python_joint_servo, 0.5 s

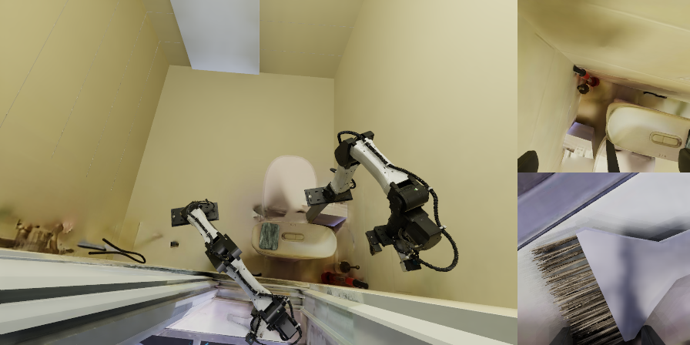R joints 34 147 126 -66 20 79, 451 -74 16, 24 -25 -94, -72 -70 0, 45. L joints 13 78 98 -83 7 11, 280 354 320, 47 -1 -88, 1 -100 2, 94. Camera 296 -63 1189, -36 5 -93, 15 99 0
right.servo_j([0.592, 2.558, 2.196, -1.146, 0.348, 1.382])
right.gripper.move(0.045)
left.servo_j([0.228, 1.359, 1.717, -1.453, 0.118, 0.187])
left.gripper.move(0.094)

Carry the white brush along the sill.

right.servo_j([0.601, 2.568, 2.207, -1.157, 0.332, 1.383])
right.gripper.move(0.041)
